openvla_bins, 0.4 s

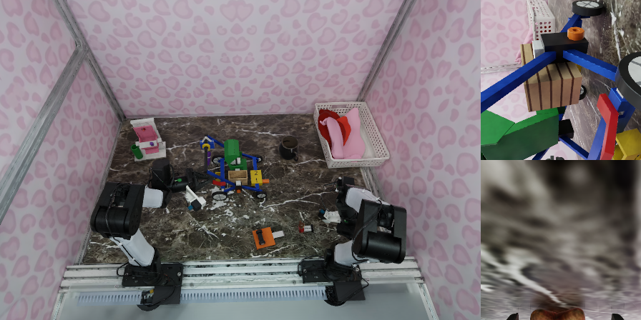R 424 267 986, 42 66 62, 49 -74 46, 59. L -118 73 999, 93 -14 35, -20 60 78, 0. Camera 986, 0 -55 -83

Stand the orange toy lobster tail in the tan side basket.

128 128 128 128 128 128 158 128 128 128 128 128 128 0
